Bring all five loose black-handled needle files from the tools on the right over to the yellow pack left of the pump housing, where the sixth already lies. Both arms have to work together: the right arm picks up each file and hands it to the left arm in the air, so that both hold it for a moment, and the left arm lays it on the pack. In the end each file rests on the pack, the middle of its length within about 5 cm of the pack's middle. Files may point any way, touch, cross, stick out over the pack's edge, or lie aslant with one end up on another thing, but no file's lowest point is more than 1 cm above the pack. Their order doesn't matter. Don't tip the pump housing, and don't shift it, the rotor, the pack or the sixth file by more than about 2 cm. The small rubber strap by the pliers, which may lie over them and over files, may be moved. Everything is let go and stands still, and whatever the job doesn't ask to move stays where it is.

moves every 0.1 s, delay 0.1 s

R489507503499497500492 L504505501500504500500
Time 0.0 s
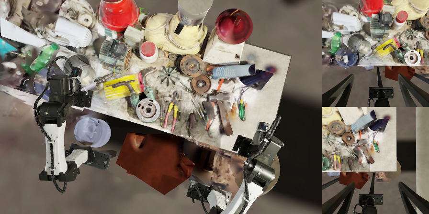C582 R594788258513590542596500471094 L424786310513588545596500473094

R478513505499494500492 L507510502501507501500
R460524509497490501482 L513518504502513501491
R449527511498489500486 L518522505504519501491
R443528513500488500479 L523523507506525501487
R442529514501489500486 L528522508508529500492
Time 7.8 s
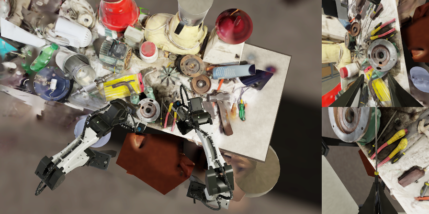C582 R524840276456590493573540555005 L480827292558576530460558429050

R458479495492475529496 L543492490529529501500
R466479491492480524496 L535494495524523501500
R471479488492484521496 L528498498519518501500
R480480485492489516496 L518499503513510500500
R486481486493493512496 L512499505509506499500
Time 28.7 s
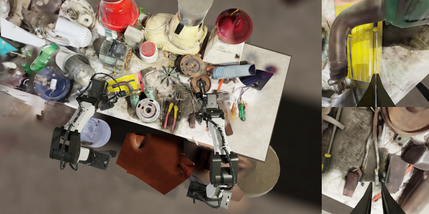C582 R557858292495599514592499540019 L443859314525594523528516405002

R500520497494499500481 L506505516503494507498
R501519497495499500481 L501502514504495506498
R501518497495499500495 L498500512504495505498
R501517497495499499500 L497500511504496504498
R501517497495499499500 L497500511504496504498
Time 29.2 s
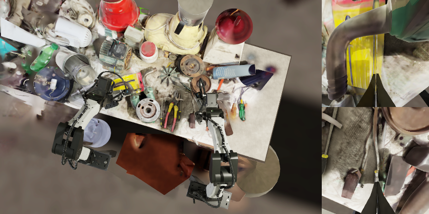C582 R557859292495599513592499540000 L447860315522595523529516406002

R501517497495499499500 L497500511504497504498
R500507496495498501500 L498500509503497504514
R500496495495497503500 L498501506502498503510
R499481494495496505500 L497487500504500501507
R498466492494494507500 L498471496508503498500
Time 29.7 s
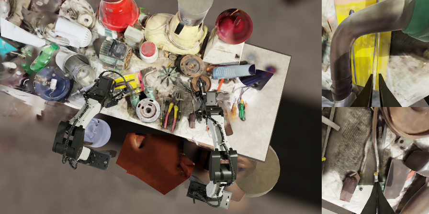C582 R557860293495599512591500541000 L445861317516595526532520407012

R491453489493492512500 L497449484510511497500
R484446484491490516500 L495433472511519497500
R468450475489487521500 L505437456510530500504
R455455468488485525500 L517448447509538501500
R444469462486484526500 L537469446510544501511
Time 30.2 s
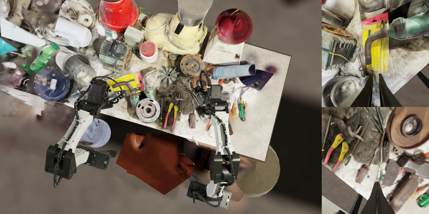C582 R554845296484598509587509549000 L444841316520589541523537410013

R438476461486483527500 L553482448513547500509
R432482463487482527500 L562493452515547500513
R431486465487483528500 L564498457516546499508
R434489468487484527500 L566493465520545497512
R436490469486485527500 L566489469523544495509
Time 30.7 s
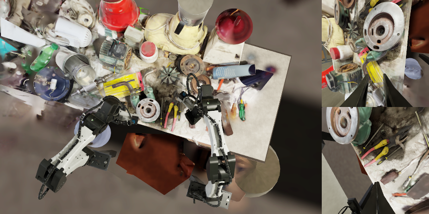C582 R532838286457590491566538564000 L466832298541582539469553421033

R442489472488487525500 L563488472523542494512
R448487474489489523500 L560488474522540494508
R460487477490492519500 L548492480518533495507
R468487481491494516500 L538495483514527496500
R480488485492496512500 L524494488510519496500
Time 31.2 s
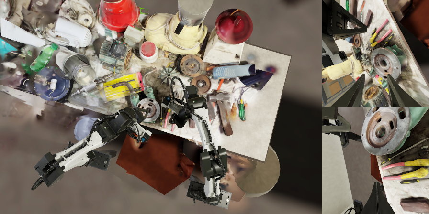C582 R514837280441577475545556569000 L488829288559573535441568457048

R487490487492498509500 L515493491506513495500
R492490488493499507500 L509494493503509496500
R494491488493500506500 L507496493502508496500
R494492489493500505500 L506497492501507496500
R494493489493500505500 L506497492500507496500
